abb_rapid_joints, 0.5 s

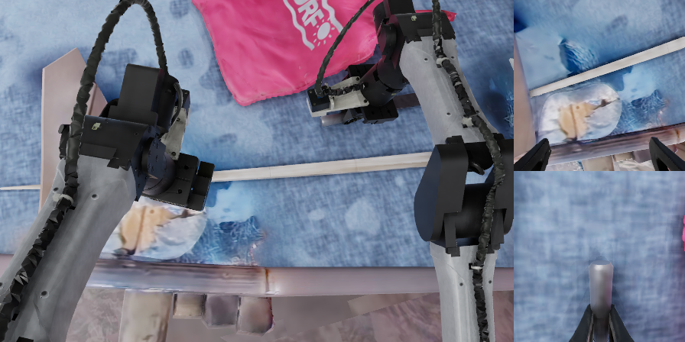R joints 2 154 141 -74 -19 -100, 522 -151 18, 5 34 -94, 97 21 13, 15. L joints -13 96 78 -55 0 4, 358 141 137, 28 -6 -96, -29 -96 -2, 92. Camera 56 31 815, 42 -2 -91, -5 -100 0
T_ROB_R: MoveAbsJ [2.1,153.6,141.5,-73.9,-19.4,-100.4], vmax, fine, tool0;
T_ROB_R: g_MoveTo 15.1;
T_ROB_L: MoveAbsJ [-13.5,96.0,77.9,-55.3,-0.3,3.6], vmax, fine, tool0;
T_ROB_L: g_MoveTo 92.3;

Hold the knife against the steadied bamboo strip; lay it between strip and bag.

T_ROB_R: MoveAbsJ [1.4,154.8,142.5,-73.5,-18.4,-101.2], vmax, fine, tool0;
T_ROB_R: g_MoveTo 30.1;
T_ROB_L: MoveAbsJ [-13.4,93.6,77.4,-54.9,0.3,3.5], vmax, fine, tool0;
T_ROB_L: g_MoveTo 92.8;
